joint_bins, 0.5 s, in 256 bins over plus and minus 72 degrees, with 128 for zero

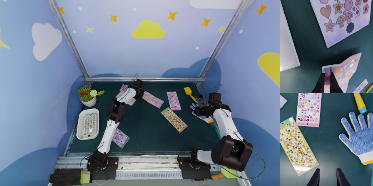R joints -18 77 62 -51 -10 -21, 306 -367 155, 44 4 -90, 9 -100 0, 28. L joints -24 148 129 -45 5 -80, 545 43 27, 37 -27 -89, 73 -51 46, 10. Camera -123 65 893, 64 -1 -77, 0 -100 1

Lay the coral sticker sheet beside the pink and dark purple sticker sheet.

128 128 128 128 128 128 76 128 128 129 127 128 128 68
